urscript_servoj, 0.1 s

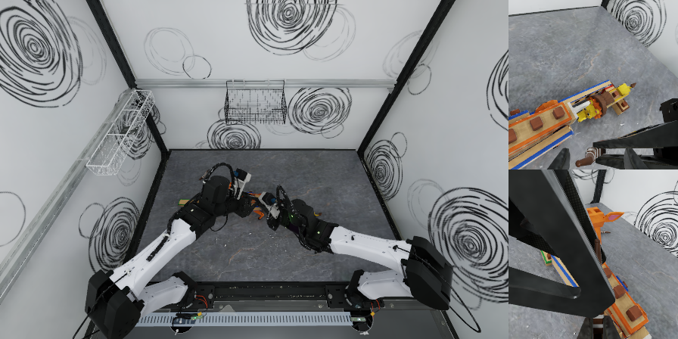R joints 53 77 42 16 5 -10, 263 31 206, 62 71 -32, 78 -60 20, 8. L joints -34 64 53 -19 18 -13, 268 62 244, 51 -71 -48, -64 -69 35, 40. Camera -126 65 886, 64 -1 -77, 0 -100 1
servoj([0.9315, 1.3431, 0.7415, 0.2766, 0.0853, -0.1737]) # right
rq_move(233) # right
servoj([-0.5853, 1.1235, 0.9205, -0.3356, 0.3116, -0.2317]) # left
rq_move(145) # left

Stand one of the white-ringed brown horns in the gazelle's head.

servoj([0.9315, 1.3421, 0.7413, 0.2766, 0.0853, -0.1737]) # right
rq_move(255) # right
servoj([-0.5856, 1.1236, 0.8956, -0.3255, 0.3019, -0.2358]) # left
rq_move(143) # left
